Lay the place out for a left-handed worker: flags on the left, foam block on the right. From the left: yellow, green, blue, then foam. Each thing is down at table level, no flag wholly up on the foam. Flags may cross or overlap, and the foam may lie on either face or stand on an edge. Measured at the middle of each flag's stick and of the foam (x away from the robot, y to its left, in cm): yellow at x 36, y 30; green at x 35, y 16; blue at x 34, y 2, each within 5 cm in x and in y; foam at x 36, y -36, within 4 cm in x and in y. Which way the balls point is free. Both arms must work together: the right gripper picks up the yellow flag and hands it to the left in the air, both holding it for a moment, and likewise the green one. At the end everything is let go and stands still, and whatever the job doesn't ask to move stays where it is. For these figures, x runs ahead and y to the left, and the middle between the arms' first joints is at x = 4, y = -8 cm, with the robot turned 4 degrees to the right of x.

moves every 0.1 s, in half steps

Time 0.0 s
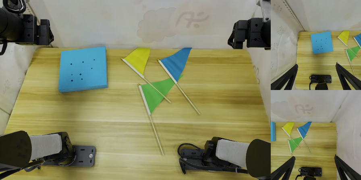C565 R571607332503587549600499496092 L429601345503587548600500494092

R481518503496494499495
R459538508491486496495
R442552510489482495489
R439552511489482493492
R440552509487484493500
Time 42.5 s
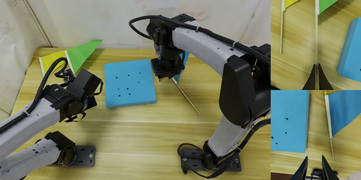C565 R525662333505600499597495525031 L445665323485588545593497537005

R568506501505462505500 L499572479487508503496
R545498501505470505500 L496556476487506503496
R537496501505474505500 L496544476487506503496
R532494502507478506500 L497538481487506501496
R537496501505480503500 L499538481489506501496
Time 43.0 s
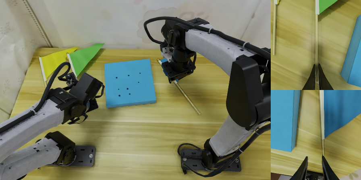C565 R534665333505600499592496539031 L445670323485589544593497537005

R533494500505482503500 L497538479489506503496
R526494503507484504500 L497536479489506503496
R524492502507486506500 L497534479489504503496
R522490502505488505500 L497532479489504501496
R522490502505488505500 L497532479489504501496
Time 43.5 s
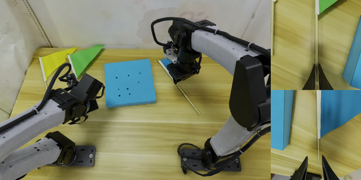C565 R539667333505600499589496545031 L445672323485589543593498537005

R520492501505488505500 L497532479489504501496
R516492500505490505500 L497532479489506501496
R510488501507494504500 L497530479489506501496
R506486501507496504500 L497530479489506501496
R504486501507496504500 L499528479489506501496
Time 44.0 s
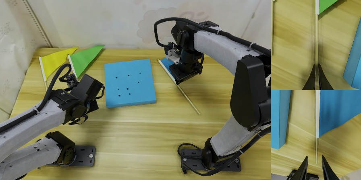C565 R540667333504600499587496548031 L444672323485589543593498536005

R504486501505496505500 L499528479489504501496
R504486501505498505500 L498522483491504502496
R504488501505498505500 L501512490496504501496
R502494499 L501510490494502500496
L501510490
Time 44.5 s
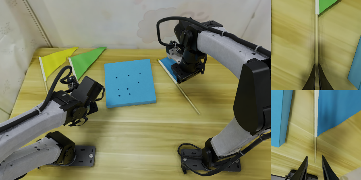C565 R542666333504600502587496550031 L444674322484589542593500536005

L500508492
L502506492
L501506494
L501504494
L501504494
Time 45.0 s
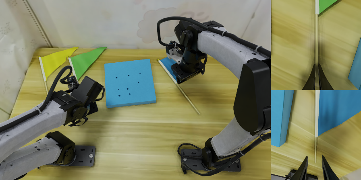C565 R541666333503600502587497550031 L444675322484590542593500536005

L501504494
L503504497
L503502497
L503502497
hold
hold
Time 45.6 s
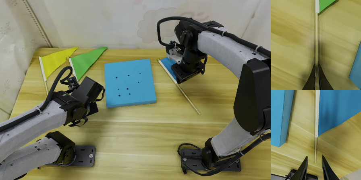C565 R541666333502600502587497550031 L444675321485590540594500535005

hold
R498520500 L501498502502500499524
R498540501 L501498502502500500524
R499560498499502498500 L495496503503500503516
R498574493495502497500 L489496503502498507500
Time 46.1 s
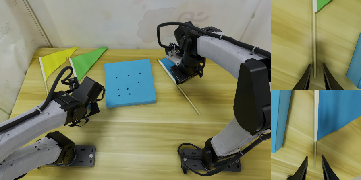C565 R541671335501600506587496550031 L446676321488591539594497534027

R499574487490502498500 L495472505502498507500
R500566485488502497500 L500450508502498507500
R499552489493502496500 L508440518506514501500
R498546493495502497500 L516434535513530497500
R501534490492502498500 L518434535513546497500
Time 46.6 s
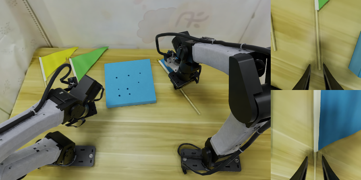C565 R541681334502600505587496549031 L445672318487593535596503528027

R501524490492502498500 L516438533509554498500
R498516491493502496500 L518442535508558500500
R498516493495502497500 L519444538506562500500
R500514494494502499500 L521450540506562500506
R500514494495502497500 L522454543506564500506
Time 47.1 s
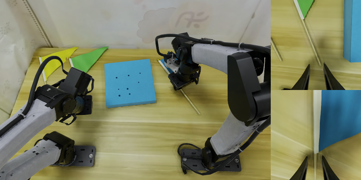C565 R541682334502600504587496549031 L448668320498594533600503497031

R500512494495500497469 L524458543508564500509
R500512494495500497469 L524460545508566500507
R498512493494502499491 L524462552508564500510
R500512494 L527462556511564499507
R501512494 L528464561511564499510
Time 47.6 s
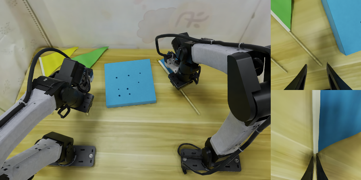C565 R541682334502600504587496549005 L452668323508596525593502462047

R501512494 L527464563513564497507
R501492494 L525464562513564497510
R503470497 L525464562513564497507
R500442500 L524466562513562497510
R496418507 L522466561513560497507
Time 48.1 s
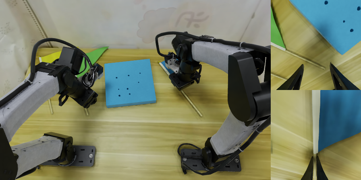C565 R542679330504600497587498549005 L457667327517597517574499432064

R493422521510500501496 L518468552515546498500
R517434531516504502496 L518468550513548497507
R546450524512508501496 L518470552511550499507
R572458516508512500496 L517470556511550499510
R582456519510512501496 L516470551513548499507
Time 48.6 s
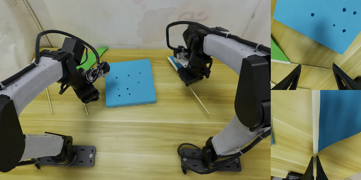C565 R550671331503600498591498541005 L461667331521597509552497414077

R584454519510510501496 L514472549513544497500
R555460518510502501496 L510472544513532497500
R555460520511502499496 L510474544513530497507
R563458518511502499496 L511474544511532497507
R578456520511506499496 L512474549511534497500
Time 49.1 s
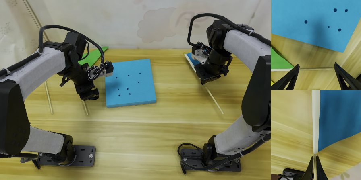C565 R563668331502600497595499533005 L463666332523597503534495406085

R561460520511502499496 L510474544511528497500
R549462519511500499496 L508474541513526497507
R544464515509500498496 L509474539513524497507
R544466515509500498496 L509476539513522497500
R539468516509500498496 L507478539511518497500
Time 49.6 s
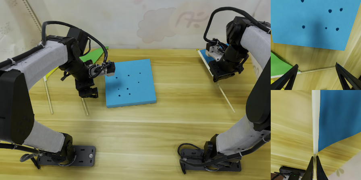C565 R573665332502600499596498528005 L464666334523597499520494402091

R533472515507500498496 L507478537511516497500
R527474515507498498496 L508476535511514497500
R523478514 L508476535511512497500
R524480512505498497496 L508476535511512497500
R524480512 L508478535511512497500
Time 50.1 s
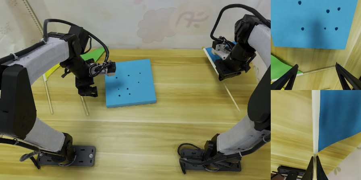C565 R577663332502600500597498526005 L465666334522597497514494401091

R524480512502500499496 L506478534511510497500
R519482513 L506478533514508495500
R514486512 L507478531514506495500
R508490510 L507478531512504495500
R508488510 L505478530511504497500
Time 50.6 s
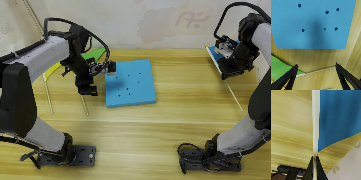C565 R579662333502600500597498525005 L465665335523597498511495401091

R508488510 L504482526511502497500
R508490510 L502490517507502498500
R506492508 L500494506
R503496503 L500496506
R503498503 L501498504
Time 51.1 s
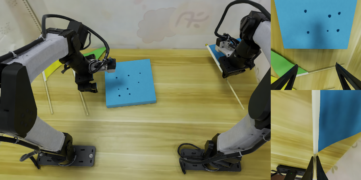C565 R580661334503600501596497526005 L465663337524597500509497400091

hold
hold
hold
hold
L502512509
L504526517
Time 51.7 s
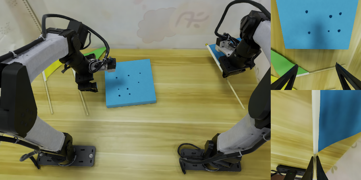C565 R580661334503600501596497526005 L466664339524597501509499400091

L501546513
L496560501
L493564488493500502500
L493570471489500503500
L503552472489502503500
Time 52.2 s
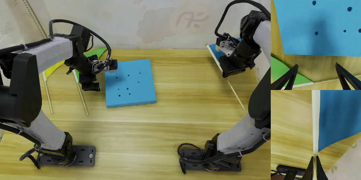C565 R580661334503600501596497526005 L466672343525597504510502400091

L513534472489500501500
L530522479491502502500
L544520482491502502500
L563518489493502502500
L576510501495502503500
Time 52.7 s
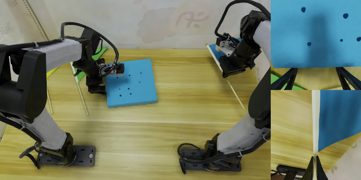C565 R580661334503600501596497526005 L474675341525597500505499400091

L568504507
L569504505
L571506504497494503500
L569506503499494504500
L571508504499492504500
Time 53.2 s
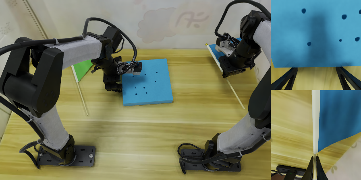C565 R580661334503600501596497526005 L488675342526597499502498400091

L573508504499490504500
L567508505499492504500
L569508503499492506500
L573508504499492506500
L568508501499492506500
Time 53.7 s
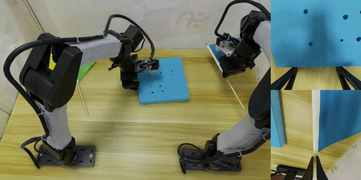C565 R580661334503600501596497526005 L506675344527596500502499400091

L567510496498492508500
L568510499498490508500
L565510498498492508500
L565512498496492507500
L568512499498492508500
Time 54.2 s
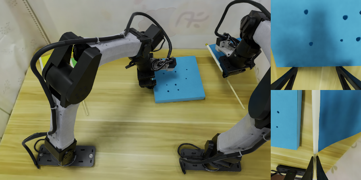C565 R580661334503600501596497526005 L522674346527596500503499400091

L564512500498492508500
L567512496498494508500
L569512497498494508500
L565514498500494506500
L566514498500494506500
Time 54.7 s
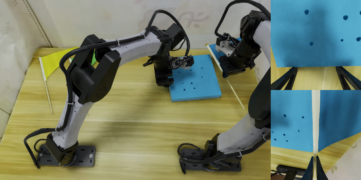C565 R580661334503600501596497526005 L538674347527596500503499400091

L570514499500492508500
L564516500500492508500
L526494494500492506500
L487472493500494508500
L447440489501482504500
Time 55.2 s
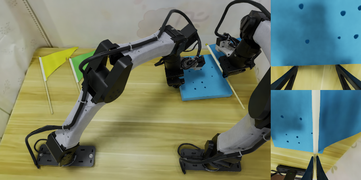C565 R580661334503600501596497526005 L545675346524597497504496400091

L426408491507472498500
L408404487509466496500
L410418489512466495500
L408452479507468498500
L429484480501476504500
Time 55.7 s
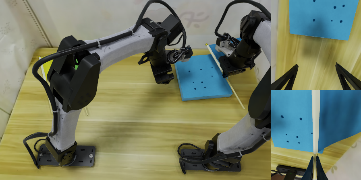C565 R580661334503600501596497526005 L532660344529596505518499402091

L427488479501474504500
L421482478503474503500
L406472472504470501500
L432472485506476500500
L430474484506476500500
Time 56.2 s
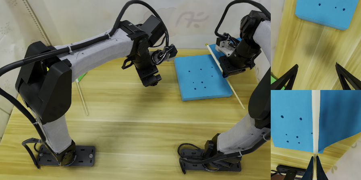C565 R580661334503600501596497526005 L518655341529595508531499405091

L423484478503476503500
L406482472503472503500
L429482480505478503500
L429484480503476503500
L420488475501476502500
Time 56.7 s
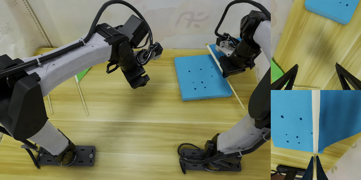C565 R580661334503600501596497526005 L506650338530594514542500409091

L403488469501472502500
L426490473501478502500
L427490471501478504500
L419496469499476506500
L404492465499472506500
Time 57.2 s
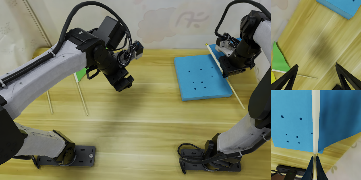C565 R580661334503600501596497526005 L490644335530593520555500416091

L428494474501478504500
L428496474501478504500
L420500467497476503500
L406494464497474503500
L433496471500482502500
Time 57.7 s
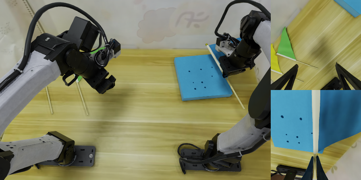C565 R580661334503600501596497526005 L475639332528592527567501426091

L438498470500484502500
L429502463495484503500
L417498460496480501500
L444500469498488500500
L444502467498490500500
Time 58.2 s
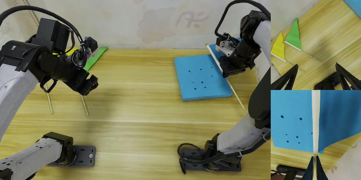C565 R580661334503600501596497526005 L460634329525591532577501436091

L437502463494488500500
L427498461496486499500
L450498471498492500500
L461496476500496500500
L467496477500498500500
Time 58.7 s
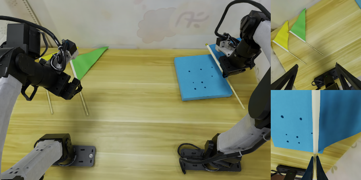C565 R580661334503600501596497526005 L448633325523592533583500445091

L466492479502496499500
L473490483502498499500
L481490487502500499500
L484490490
L486492490502500500500
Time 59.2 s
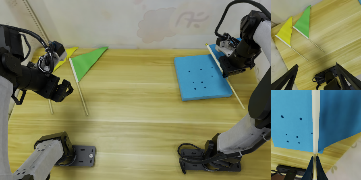C565 R580661334503600501596497526005 L441631323522591535586499450091

L488492491
L488492489502500500500
L486492488502498500500
L492494490
L498496493
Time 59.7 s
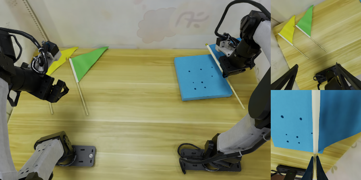C565 R580661334503600501596497526005 L438630322521591536587499451091

L501498494
L502498492
L502498492
L501498494
L501498496
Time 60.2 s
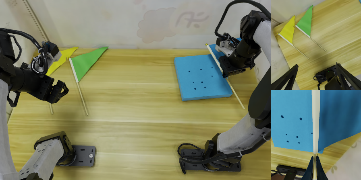C565 R580661334503600501596497526005 L438630322521591536587499451091

hold
hold
hold
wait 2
R471498499500502500496
R442496500
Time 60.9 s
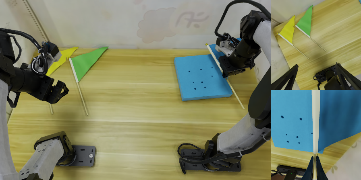C565 R580661334503600501597497526005 L438630322521591536587499451091

R418494498500506500496
R404494494500508500496
R404492490502512500496
R431494487500512500496
R432494485500514500496
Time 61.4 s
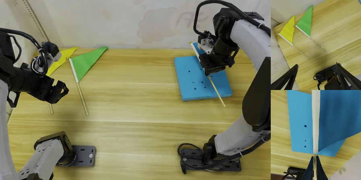C565 R563660336503600502597496525005 L438630322521591536587499451091

R423494485500512500496
R408492487500512500496
R431492487500512500496
R434492491502514500496
R427490496504512501496
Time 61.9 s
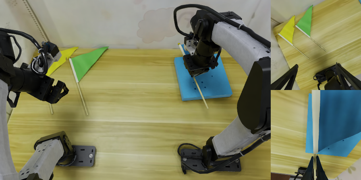C565 R550660335504600500597497522005 L438630322521591536587499451091

R410490498504510501496
R430492499504510501496
R430498499500512500496
R424500499500512502496
R409502500500512502496
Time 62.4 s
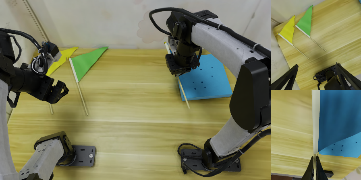C565 R533659335503600502598496520005 L438630322521591536587499451091

R431500497500512502496
R431502497500512500496
R422502497500512500496
R408504497500510500496
R431504495500510500496
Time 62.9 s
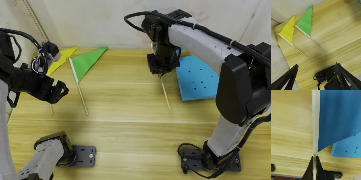C565 R517659336503600502599496516005 L438630322521591536587499451091

R433506495500512500496
R426506498500512500496
R410510498500510500496
R432510493498508500496
R434510493498510500496
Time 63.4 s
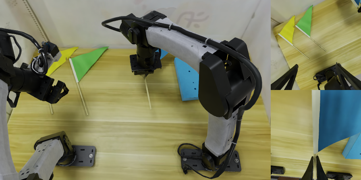C565 R503661336504600501599496512005 L438630322521591536587499451091

R425508495500510500496
R408510495501508502496
R430510491500508500496
R432512491498508500496
R425510493498510500496
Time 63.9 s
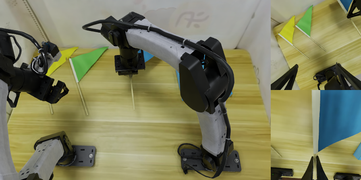C565 R491662337503600501600496509005 L438630322521591536587499451091

R409514493500508500496
R431514489500508500496
R435526490500508500496
R436534494500510500496
R430542492498510500496
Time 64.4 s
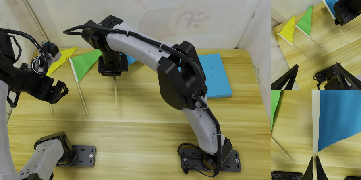C565 R476665338502600502600497505005 L438630322521591536587499451091

R452534486499506498496
R472536487
R486534490
R492542492500504500496
R501550482495504495496
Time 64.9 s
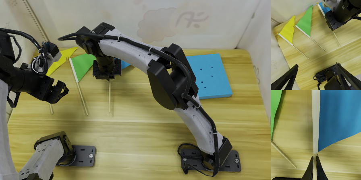C565 R470672338502600503600498503005 L438630322521591536587499451091

R503548480495502495496
R502540482495502495496
R502538482495500495496
R502536482495500495496
R502540482495500495496
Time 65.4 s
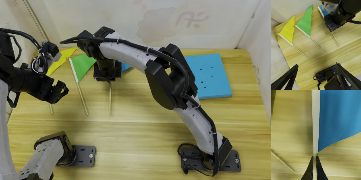C565 R470676338502600503600498502005 L438630322521591536587499451091

R502542482495500495496
R502540482495500495496
R505534481495500495496
R505528481
R502522482
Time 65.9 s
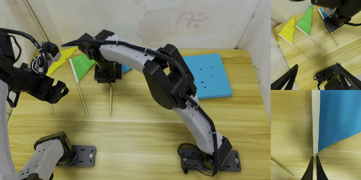C565 R470679338503600502600497502005 L438630322521591536587499451091

R502520482
R502520484
R500518484
R497510489498500500524
R498506493500500500524
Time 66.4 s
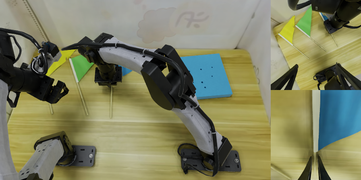C565 R470681336504600501600496502012 L438630322521591536587499451091

R500502498500500500516
hold
hold
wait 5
R494474500
R486450498
